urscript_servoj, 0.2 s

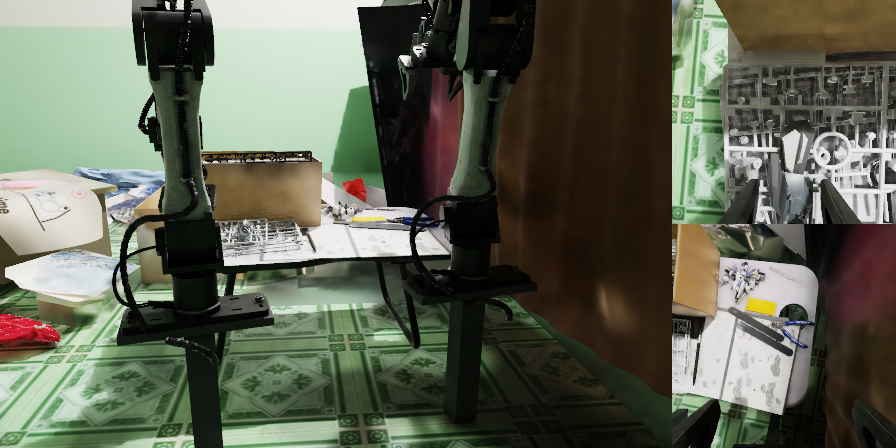R joints -14 78 98 -83 -7 -12, 281 -269 302, 49 1 -87, -1 -100 -1, 94. L joints 3 82 40 -19 6 11, 322 217 44, 48 -9 -87, -17 -99 1, 43. Camera -696 211 315, 93 -27 -26, -28 -96 -1
servoj([-0.2399, 1.3566, 1.7191, -1.4431, -0.1242, -0.2032]) # right
rq_move(0) # right
servoj([0.0449, 1.4374, 0.7020, -0.3385, 0.1066, 0.1849]) # left
rq_move(139) # left

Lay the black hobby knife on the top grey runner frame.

servoj([0.0289, 1.3869, 0.7536, -0.4320, 0.0956, 0.1711]) # left
rq_move(135) # left
